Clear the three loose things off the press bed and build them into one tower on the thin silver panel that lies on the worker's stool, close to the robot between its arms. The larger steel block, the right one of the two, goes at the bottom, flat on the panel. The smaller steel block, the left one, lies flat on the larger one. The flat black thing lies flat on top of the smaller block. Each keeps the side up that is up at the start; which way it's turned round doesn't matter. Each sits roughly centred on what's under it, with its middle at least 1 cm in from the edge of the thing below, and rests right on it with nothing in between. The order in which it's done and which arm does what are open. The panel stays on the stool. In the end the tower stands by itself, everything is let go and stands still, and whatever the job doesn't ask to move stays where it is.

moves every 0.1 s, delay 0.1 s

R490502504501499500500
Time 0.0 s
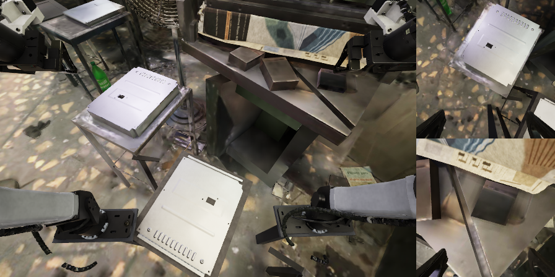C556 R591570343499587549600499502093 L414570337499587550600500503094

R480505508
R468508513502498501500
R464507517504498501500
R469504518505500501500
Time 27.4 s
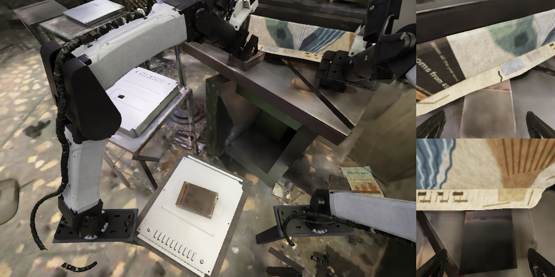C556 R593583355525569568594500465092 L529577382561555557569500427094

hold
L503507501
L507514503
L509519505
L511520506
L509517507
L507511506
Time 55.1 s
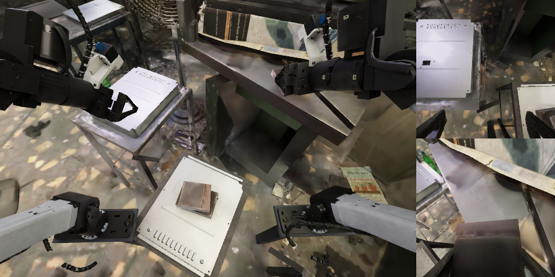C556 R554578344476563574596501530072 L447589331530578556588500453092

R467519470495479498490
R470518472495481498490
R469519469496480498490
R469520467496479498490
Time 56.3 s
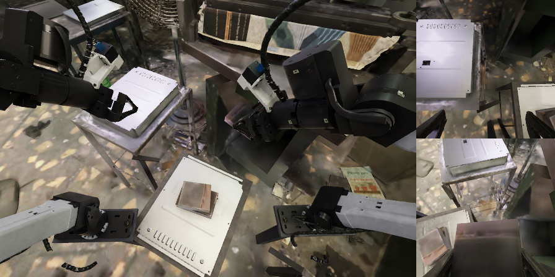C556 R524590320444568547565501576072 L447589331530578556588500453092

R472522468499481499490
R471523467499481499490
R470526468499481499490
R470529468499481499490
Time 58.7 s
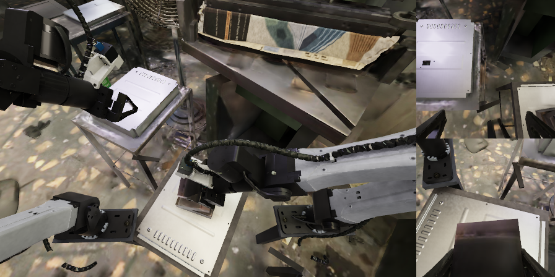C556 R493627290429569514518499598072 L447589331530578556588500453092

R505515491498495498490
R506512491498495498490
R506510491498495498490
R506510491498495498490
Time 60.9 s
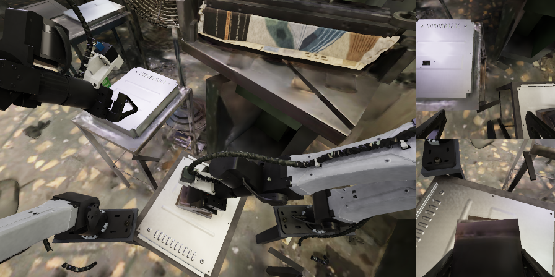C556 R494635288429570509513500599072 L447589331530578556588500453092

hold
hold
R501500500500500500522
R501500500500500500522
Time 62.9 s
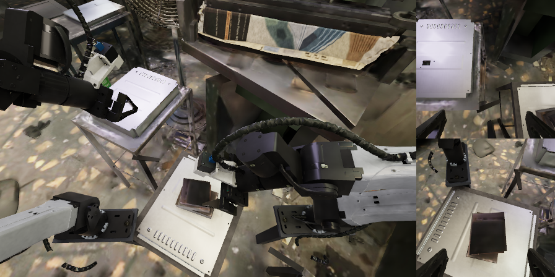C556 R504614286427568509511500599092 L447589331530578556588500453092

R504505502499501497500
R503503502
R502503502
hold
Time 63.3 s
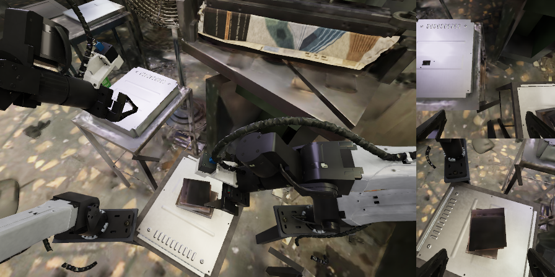C556 R505615286428569509512500599092 L447589331530578556588500453092

hold
hold
hold
hold
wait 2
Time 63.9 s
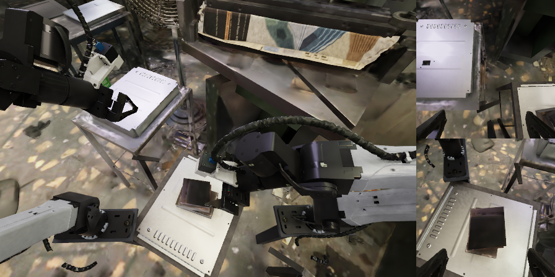C556 R505616286429570509512500599092 L447589331530578556588500453092

hold
hold
hold
hold
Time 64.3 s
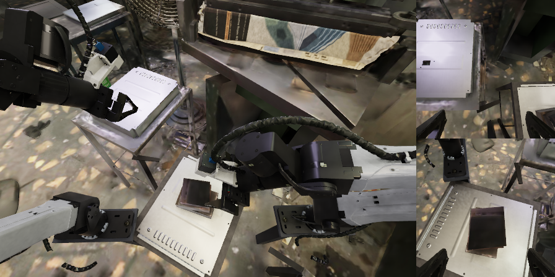C556 R505616286429570509512500599092 L447589331530578556588500453092

hold
hold
hold
hold
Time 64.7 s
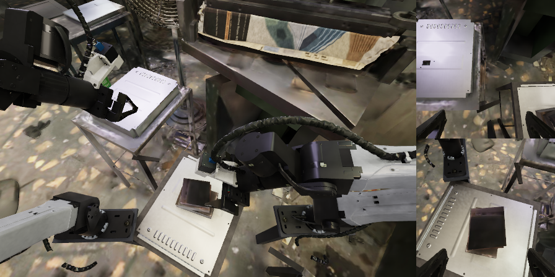C556 R505616286429570509512500599092 L447589331530578556588500453092

done
